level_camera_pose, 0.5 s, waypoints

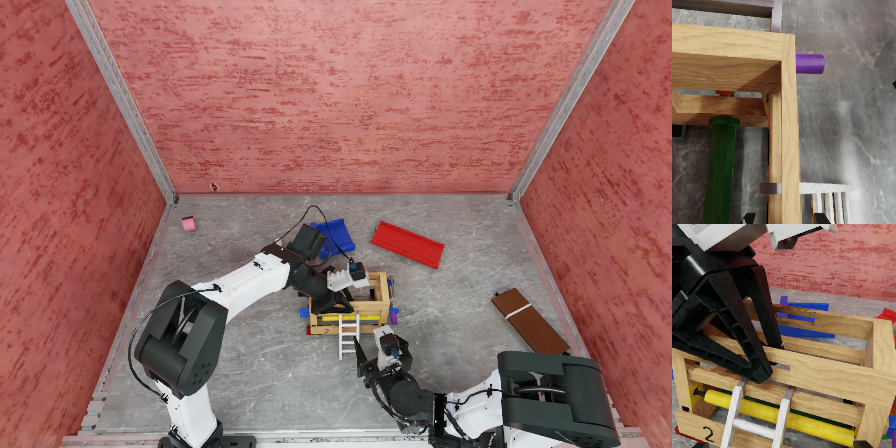R 84 757 306, -36 11 93, 93 -1 36, 66. L 37 767 386, 72 69 -10, 2 -15 -99, 25. Camera 885, 1 77 64, 100 -1 0
R521689326464511593593499536066 L509692347572569490502485401025

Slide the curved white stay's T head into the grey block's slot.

R521689327465512593593499536066 L504683348572569491502486401025
